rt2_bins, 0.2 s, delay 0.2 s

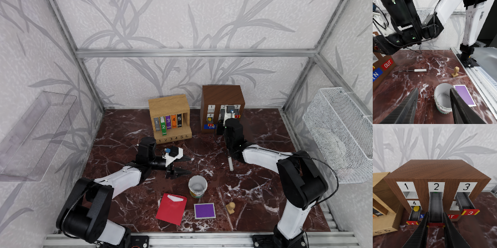R 503 -132 184, 97 1 -25, 1 -100 0, 27. L 258 49 172, 0 -98 -19, -100 0 0, 57. Camera -119 59 889, 64 0 -77, -1 -100 0

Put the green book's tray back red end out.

0 132 128 129 129 129 129 255 128 128 128 128 128 128 100
